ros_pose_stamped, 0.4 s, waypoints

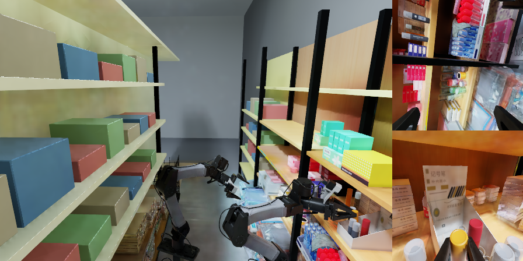R 50 -492 95, -19 -98 4, -98 19 4, 20. L 224 -53 15, 7 -90 -43, -31 39 -87, 92. Camera -841 -213 574, 91 37 -21, 38 -93 0
right_pose: {position: {x: 0.0505, y: -0.4915, z: 0.0946}, orientation: {x: 0.452, y: -0.525, z: 0.448, w: 0.565}}
right_gripper: {position: 0.0200}
left_pose: {position: {x: 0.2238, y: -0.0528, z: 0.0145}, orientation: {x: 0.150, y: -0.831, z: 0.532, w: 0.055}}
left_gripper: {position: 0.0918}

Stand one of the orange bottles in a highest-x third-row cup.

right_pose: {position: {x: 0.0515, y: -0.5023, z: 0.1027}, orientation: {x: 0.475, y: -0.527, z: 0.427, w: 0.560}}
right_gripper: {position: 0.0000}
left_pose: {position: {x: 0.2235, y: -0.0529, z: 0.0145}, orientation: {x: 0.150, y: -0.831, z: 0.532, w: 0.055}}
left_gripper: {position: 0.0916}
